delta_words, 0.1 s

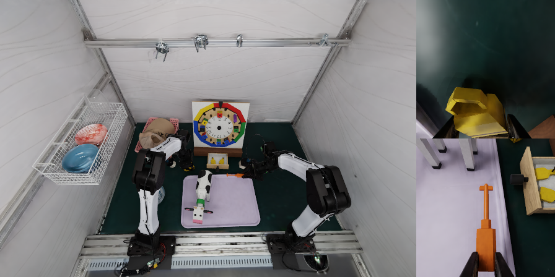R 189 799 419, -72 70 1, 3 1 100, 19. L -101 855 510, 26 97 1, -10 1 99, 46. Camera 881, 0 77 64, 100 0 0

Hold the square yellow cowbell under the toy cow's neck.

R left 30 up 11 near 56 cw 7 tipright 1 close 12 L left 1 up 43 near 12 cw 7 tipright 1 close 19
